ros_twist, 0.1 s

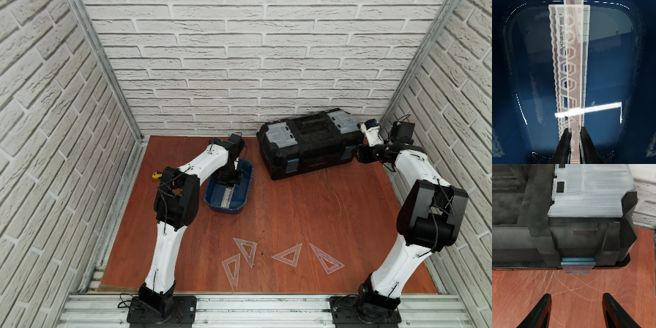R 511 -386 170, 70 21 -68, 28 -96 -1, 48. L 427 119 51, 9 -1 -100, -19 -98 0, 9. Camera -118 53 878, 62 0 -78, 0 -100 0

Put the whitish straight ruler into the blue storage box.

right_twist: {linear: {x: 0.000, y: 0.000, z: 0.000}, angular: {x: 0.00, y: 0.00, z: 0.00}}
right_gripper: {position: 0.048}
left_twist: {linear: {x: -0.003, y: -0.003, z: -0.023}, angular: {x: 0.04, y: -0.02, z: 0.00}}
left_gripper: {position: 0.000}
